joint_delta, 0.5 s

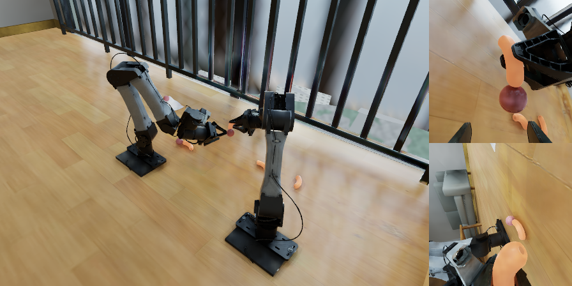R joints 34 126 88 -17 -68 39, 317 91 120, -33 89 -31, 8 -30 -95, 20. L joints -62 74 14 34 -37 -72, 236 88 102, 87 -33 -35, 6 -64 76, 55. Camera -545 -564 788, 61 54 -58, 67 -75 1

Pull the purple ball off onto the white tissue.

R500500500500500500480 L547572546553547535501
